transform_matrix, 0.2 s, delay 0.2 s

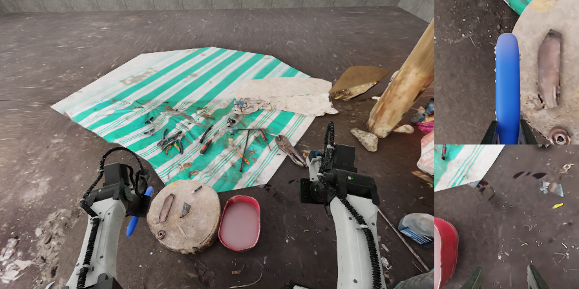R 264 -282 234, 45 -6 -89, -14 -99 -1, 40. L 306 263 154, 38 1 -93, -24 -96 -11, 20. Camera -41 4 813, 68 -3 -73, -7 -100 -3
right matrix: 0.880 -0.137 0.455 0.264 -0.124 -0.991 -0.057 -0.282 0.458 -0.006 -0.889 0.234; gripper: 0.040
left matrix: 0.895 -0.239 0.376 0.306 -0.264 -0.965 0.014 0.263 0.359 -0.112 -0.927 0.154; gripper: 0.020

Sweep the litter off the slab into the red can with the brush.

right matrix: 0.880 -0.137 0.456 0.264 -0.124 -0.991 -0.057 -0.282 0.459 -0.006 -0.888 0.234
left matrix: 0.890 -0.259 0.376 0.307 -0.282 -0.959 0.007 0.268 0.359 -0.113 -0.927 0.152; gripper: 0.000
